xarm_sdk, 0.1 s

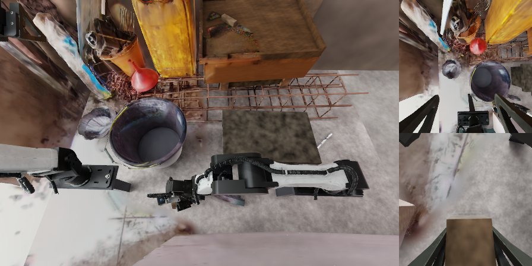R -49 123 55, -21 48 -85, 93 37 -2, 71. L 275 444 634, 48 -1 -88, -1 -100 0, 94. Camera -88 -2 872, 43 3 -90, 3 -100 -1
right.set_servo_cartesian([-49.5, 123.3, 55.0, -178.4, -31.4, 110.6])
right.set_gripper_position(639)
left.set_servo_cartesian([274.5, 443.5, 633.8, 179.9, -28.6, -0.6])
left.set_gripper_position(850)

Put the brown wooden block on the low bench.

right.set_servo_cartesian([-51.5, 150.9, 93.8, -179.8, -36.3, 112.0])
right.set_gripper_position(516)
left.set_servo_cartesian([274.5, 443.5, 634.0, 179.9, -28.6, -0.6])
